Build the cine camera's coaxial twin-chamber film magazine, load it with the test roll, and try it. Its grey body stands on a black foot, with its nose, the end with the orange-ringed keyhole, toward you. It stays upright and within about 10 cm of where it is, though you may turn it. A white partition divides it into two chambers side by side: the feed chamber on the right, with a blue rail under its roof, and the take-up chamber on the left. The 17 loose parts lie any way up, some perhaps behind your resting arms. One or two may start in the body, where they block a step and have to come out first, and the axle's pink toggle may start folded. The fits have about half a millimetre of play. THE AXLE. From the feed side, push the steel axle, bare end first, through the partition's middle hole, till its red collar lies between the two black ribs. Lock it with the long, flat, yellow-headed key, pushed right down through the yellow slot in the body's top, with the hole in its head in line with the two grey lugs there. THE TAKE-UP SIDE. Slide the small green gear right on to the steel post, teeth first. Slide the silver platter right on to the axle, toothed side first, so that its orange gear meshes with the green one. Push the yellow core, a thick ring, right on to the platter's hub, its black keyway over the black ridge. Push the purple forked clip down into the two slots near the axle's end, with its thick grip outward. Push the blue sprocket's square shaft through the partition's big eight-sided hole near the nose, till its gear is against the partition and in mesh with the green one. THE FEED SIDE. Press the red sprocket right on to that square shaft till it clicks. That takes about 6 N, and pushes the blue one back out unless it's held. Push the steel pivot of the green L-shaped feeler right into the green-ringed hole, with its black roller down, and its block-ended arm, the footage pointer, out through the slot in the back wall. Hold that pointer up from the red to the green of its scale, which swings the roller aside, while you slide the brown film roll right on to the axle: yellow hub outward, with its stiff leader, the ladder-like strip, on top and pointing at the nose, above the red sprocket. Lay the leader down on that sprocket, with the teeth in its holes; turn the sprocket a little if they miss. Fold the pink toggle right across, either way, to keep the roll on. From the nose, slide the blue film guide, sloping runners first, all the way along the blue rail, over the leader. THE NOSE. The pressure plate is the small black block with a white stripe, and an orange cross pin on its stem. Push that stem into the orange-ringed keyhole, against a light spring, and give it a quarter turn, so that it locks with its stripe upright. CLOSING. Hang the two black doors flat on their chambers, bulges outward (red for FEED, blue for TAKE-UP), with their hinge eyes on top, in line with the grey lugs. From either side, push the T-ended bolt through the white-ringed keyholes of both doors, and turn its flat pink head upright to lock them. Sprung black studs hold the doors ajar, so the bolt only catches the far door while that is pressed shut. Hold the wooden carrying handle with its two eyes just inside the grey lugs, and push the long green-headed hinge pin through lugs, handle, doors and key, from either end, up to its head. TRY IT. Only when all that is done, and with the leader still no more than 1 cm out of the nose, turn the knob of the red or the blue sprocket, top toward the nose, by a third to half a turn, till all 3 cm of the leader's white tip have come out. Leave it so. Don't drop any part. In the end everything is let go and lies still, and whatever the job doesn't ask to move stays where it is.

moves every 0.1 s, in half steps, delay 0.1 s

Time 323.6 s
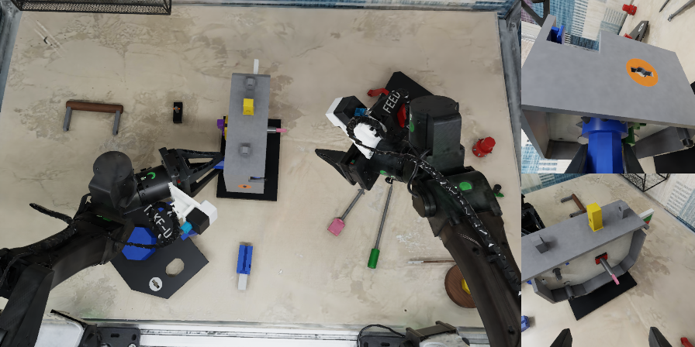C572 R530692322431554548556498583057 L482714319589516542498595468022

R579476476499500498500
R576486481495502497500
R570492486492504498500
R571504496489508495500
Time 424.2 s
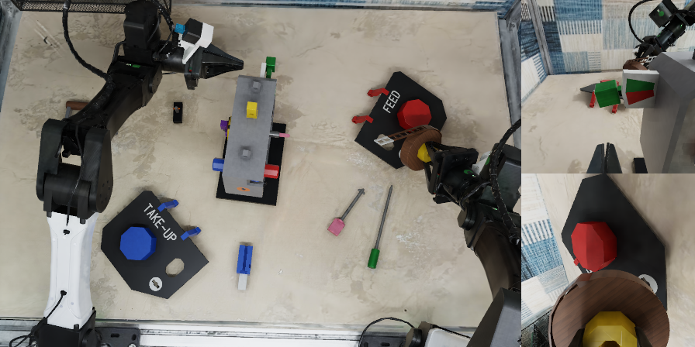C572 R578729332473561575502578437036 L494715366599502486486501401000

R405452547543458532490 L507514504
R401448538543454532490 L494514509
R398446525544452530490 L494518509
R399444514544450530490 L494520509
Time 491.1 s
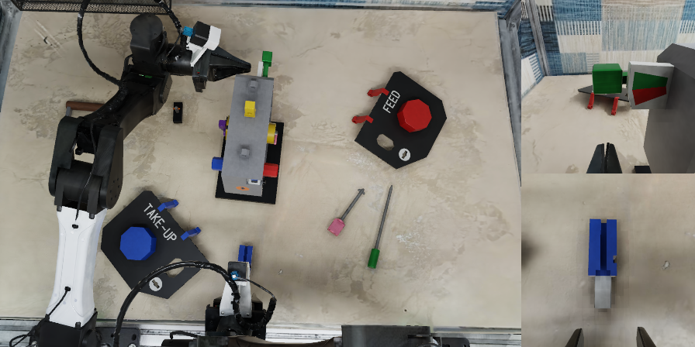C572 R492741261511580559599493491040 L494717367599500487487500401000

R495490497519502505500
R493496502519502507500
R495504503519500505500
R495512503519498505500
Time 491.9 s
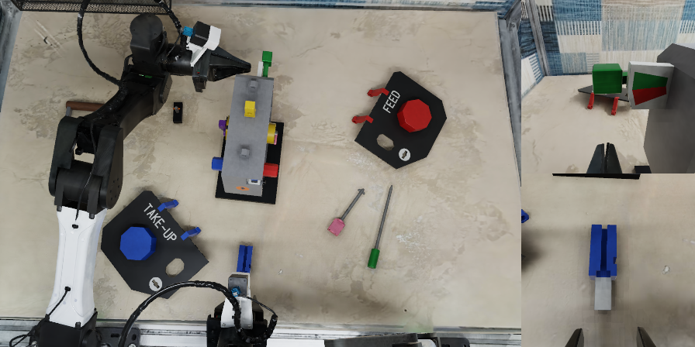C572 R492742262509571569600495491040 L494717367599500487487500401000

R495498497505500505500
R495498497
R497500497
hold
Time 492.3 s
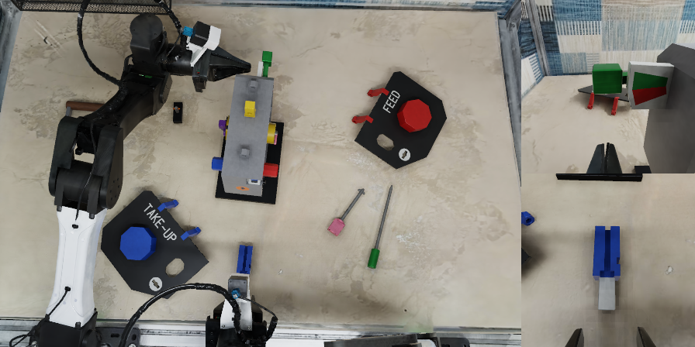C572 R491742261508570571600498492040 L494717367599500487487500401000

hold
hold
hold
R501512513496502499500
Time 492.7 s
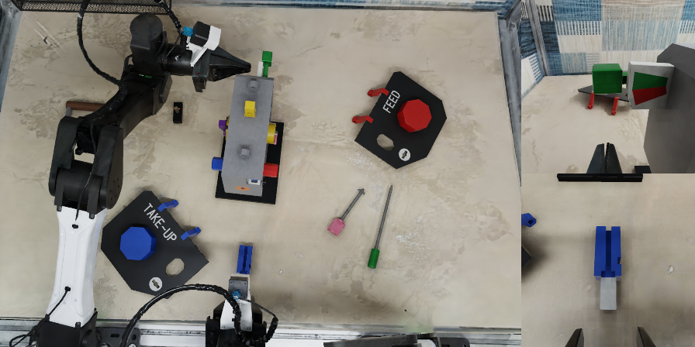C572 R491742261507570571600498491040 L494717367599500487487500401000

R502522523494504500500
R503524526494504500500
R501524527492502500500
R498522522492500500500
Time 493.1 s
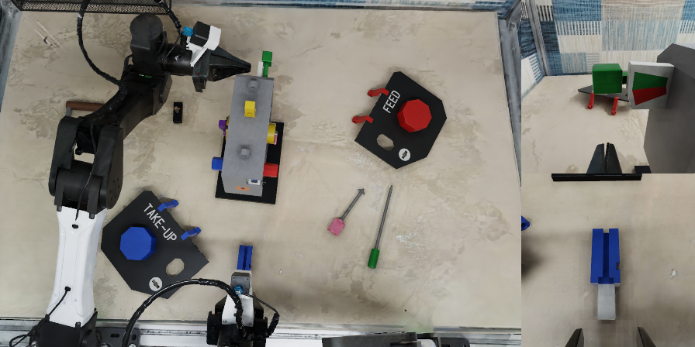C572 R492745264508570571599499489040 L494717367599500487487500401000

R495522517492500500500
R496522515490500499500
R497520512490500499500
R499518510490500497500
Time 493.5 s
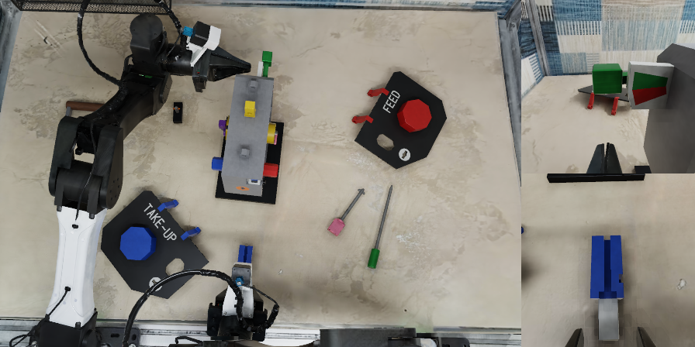C572 R491747267508571570599500489040 L494717367599500487487500401000

R499520510492498498500
R501522511492498498500
R502518509492498498500
R498512506492500498500
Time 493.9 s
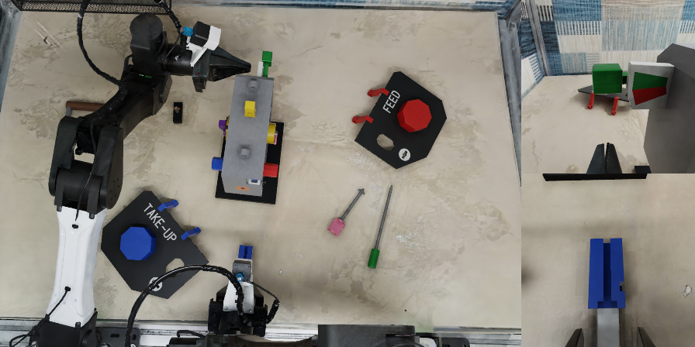C572 R492749269508571570599499489040 L494717367599500487487500401000

R498508501494500500500
R498506499494500498500
R498506499494500500500
R498506499492500498500
R498506499494500498500
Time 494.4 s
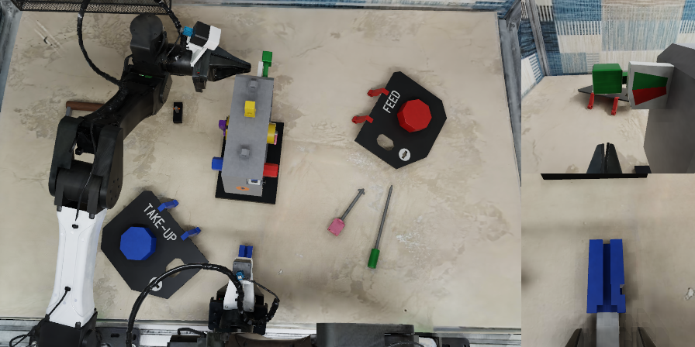C572 R492749269508572569599499489040 L494717367599500487487500401000

hold
hold
R496498499
R496496501
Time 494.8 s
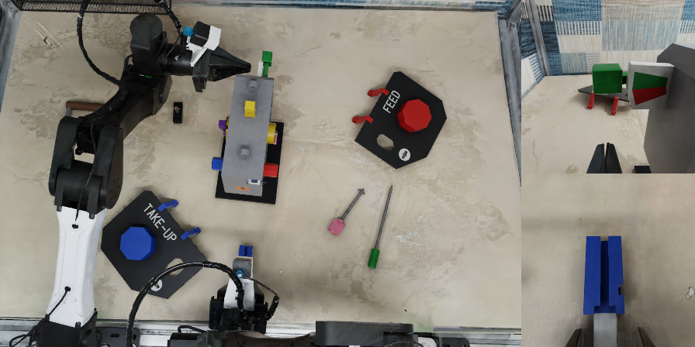C572 R492750269509573568599498489040 L494717367599500487487500401000

R496496501
R496496501
R498496501
hold
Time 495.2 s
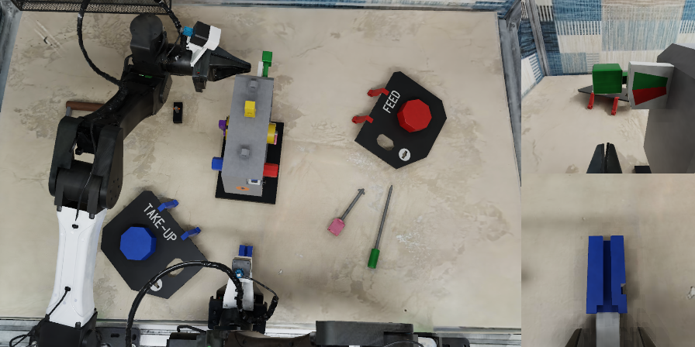C572 R491750269509573568599498489040 L494717367599500487487500401000

hold
R500498500500500500460
R500498500500500500460
R500498500500500500483
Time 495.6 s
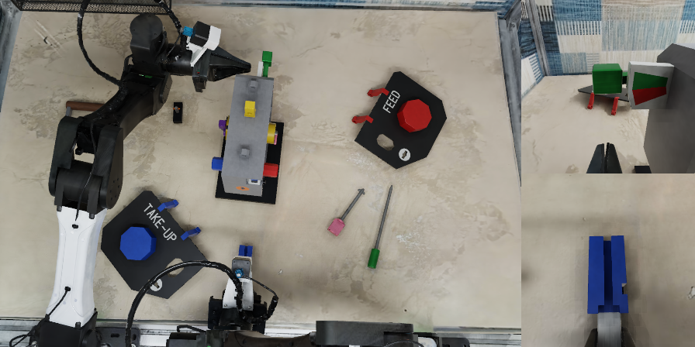C572 R491750269509573568599498489016 L494717367599500487487500401000

R500498500500500500485
R500498500500500500485
R500498500500500500485
R500476500
R502454501
R502434501
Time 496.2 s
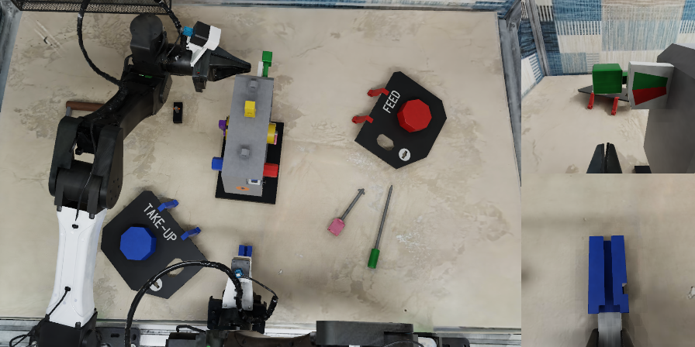C572 R491749269509573568599498489015 L494717367599500487487500401000

R502418501
R504434501
R508456500
R513480499
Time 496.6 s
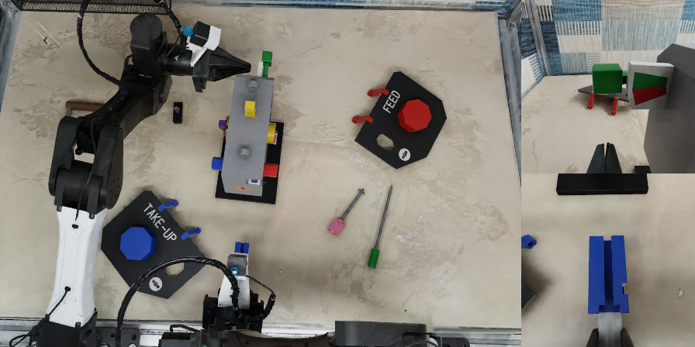C572 R490740269508573568599499489015 L494717367599500487487500401000

R510488501
R506488500
R504488499
R504488501
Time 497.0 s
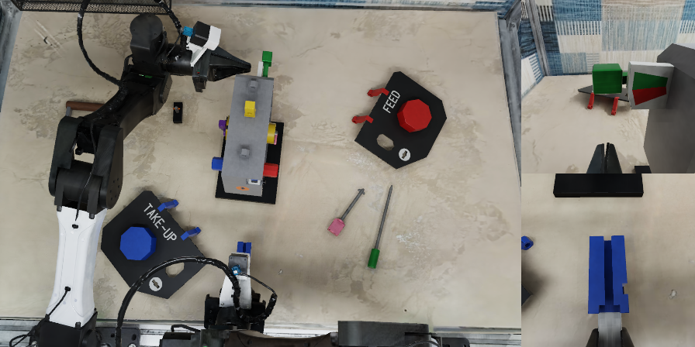C572 R491740269510573568599497489015 L494717367599500487487500401000

R502490501
R502494501
hold
R502504501
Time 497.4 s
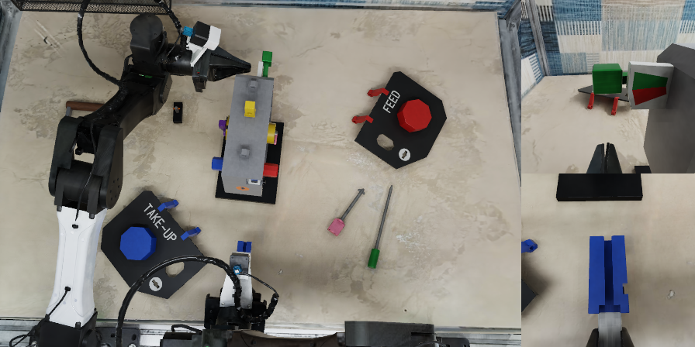C572 R491738269508573568599499489015 L494717367599500487487500401000

R502504501
R502504501
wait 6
R497462510
R494422521
R494384529501500502490
R495360534503500505490
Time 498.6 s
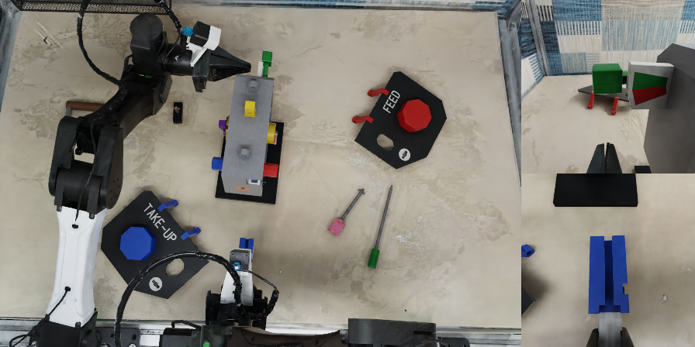C572 R491732272510573567599498488015 L494717367599500487487500401000

R512360534
R525368538
R526406540504498493490
R523438537504498493490
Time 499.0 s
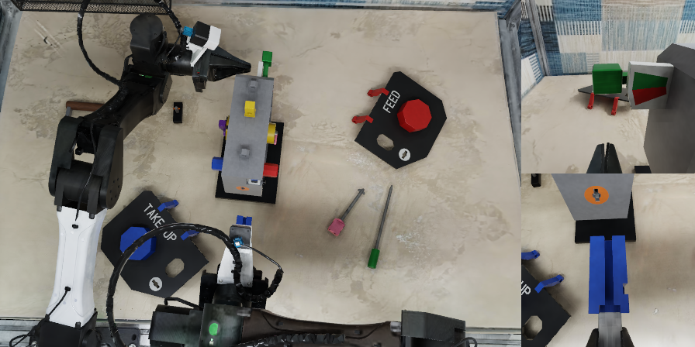C572 R492712278508573567599501487015 L494717367599500487487500401000

R515464531503496495490
R507474527503496497490
R500472525
R496470522505498503490
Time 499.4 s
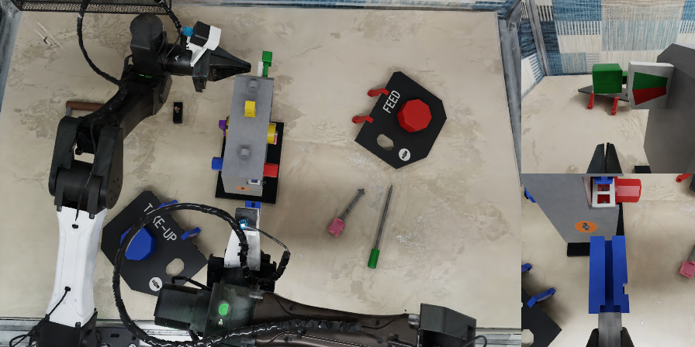C572 R495711282511573567599496487015 L494717367599500487487500401000

R492470521505498505490
R490468520506498508490
R492468523506498510490
R489468518506498510490
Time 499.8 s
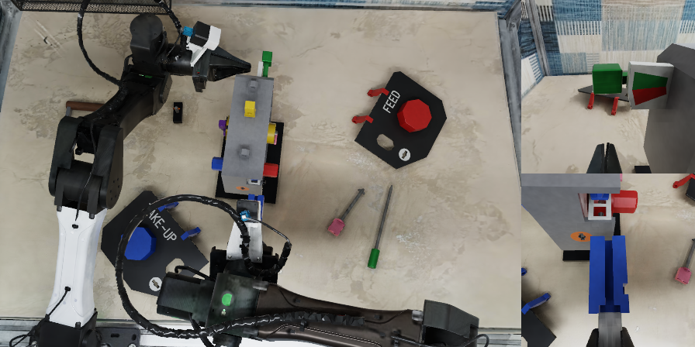C572 R496710285513573567599494488015 L494717367599500487487500401000

R486470513505498512490
R484476506505500512490
R482476506505500512490
R484476506505500512490
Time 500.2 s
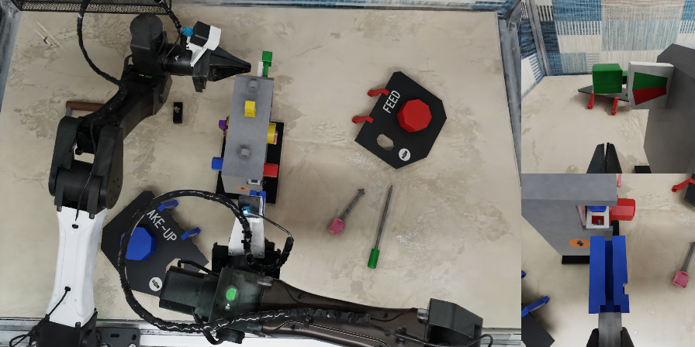C572 R497709285512573567599494488015 L494717367599500487487500401000

R484476506505500512490
R486480505506500510490
R491486504504500507490
R495492503
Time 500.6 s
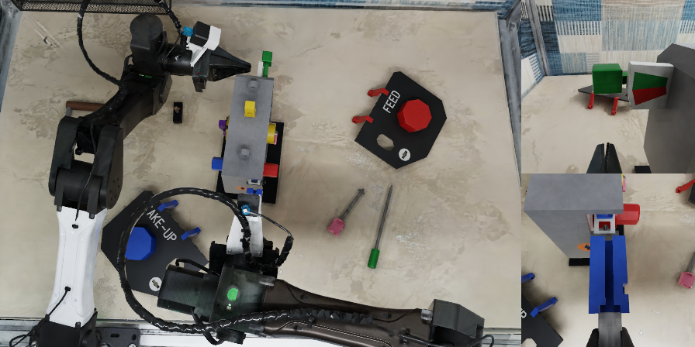C572 R495707286509573568599498488015 L494717367599500487487500401000

R498496501
hold
hold
hold
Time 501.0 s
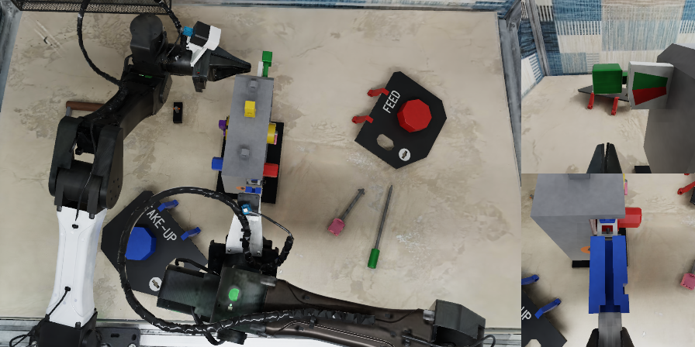C572 R495706286509573568599499488015 L494717367599500487487500401000

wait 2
R500498506
R499496512
R498494514502500501490
R501496513
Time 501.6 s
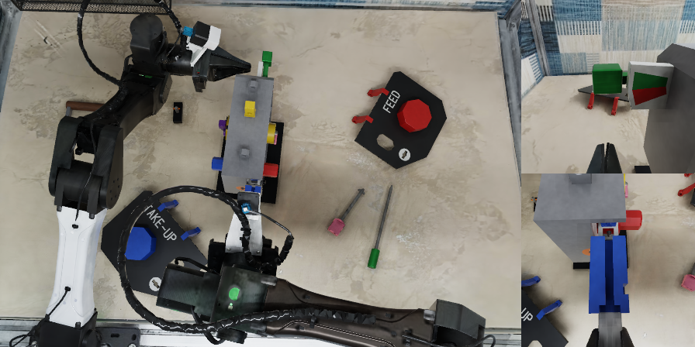C572 R495705287508572569599500488015 L494717367599500487487500401000

R502500507
hold
hold
hold
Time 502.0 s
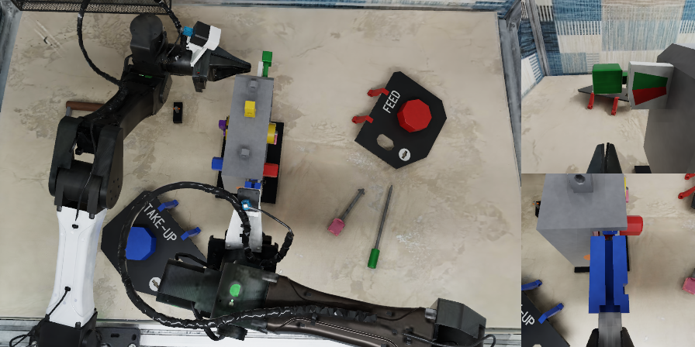C572 R494705288508572569599500488015 L494717367599500487487500401000

hold
hold
hold
hold
hold
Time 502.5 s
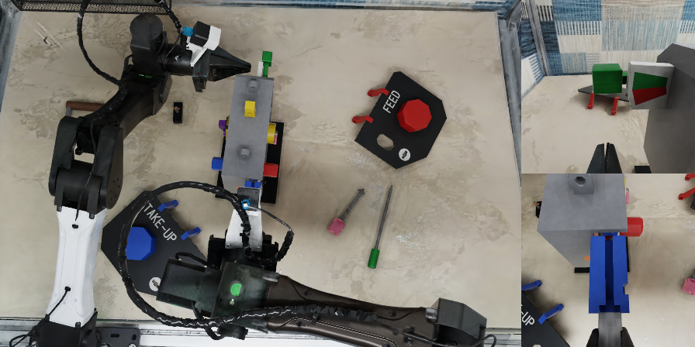C572 R495705288508572569599500488015 L494717367599500487487500401000

hold
hold
hold
R501506498
R502508499
R502506499
R502506499
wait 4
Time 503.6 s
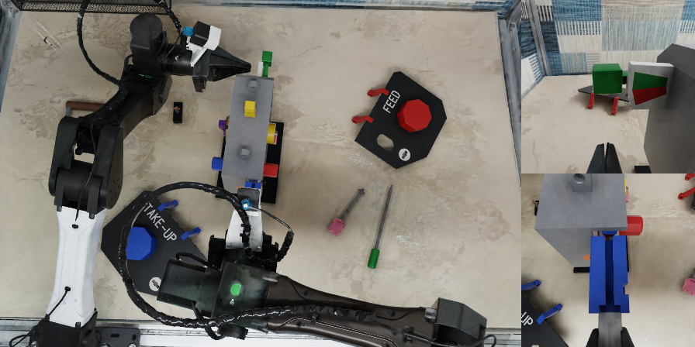C572 R495706288508572569599500488016 L494717367599500487487500401000

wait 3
R499500502
R500500508
R501500513
R502500515
R502500515
